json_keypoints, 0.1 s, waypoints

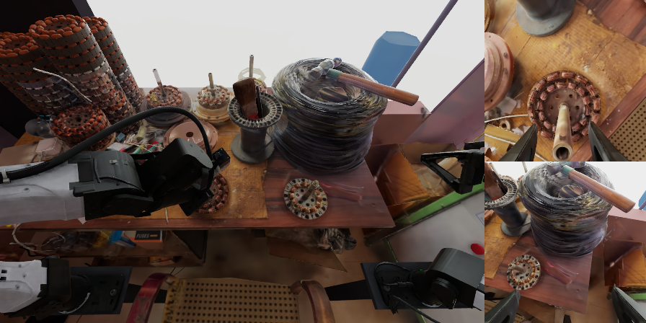R 175 -337 288, 79 19 -58, 23 -97 0, 91. L 217 116 113, 52 -27 -81, -74 -62 -27, 49. Camera -26 24 549, 59 -1 -81, -1 -100 1
{"right": {"points": [80.2, -359.7, 357.7, 162.5, -283.2, 288.1, 188.4, -390.7, 288.3]}, "left": {"points": [154.4, 148.5, 210.3, 190.9, 95.0, 103.5, 242.2, 137.7, 122.1]}}

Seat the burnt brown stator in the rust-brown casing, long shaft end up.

{"right": {"points": [81.5, -360.7, 356.8, 162.3, -282.3, 287.3, 190.0, -390.5, 287.2]}, "left": {"points": [154.9, 153.8, 205.8, 189.9, 103.3, 96.9, 242.0, 146.2, 116.4]}}
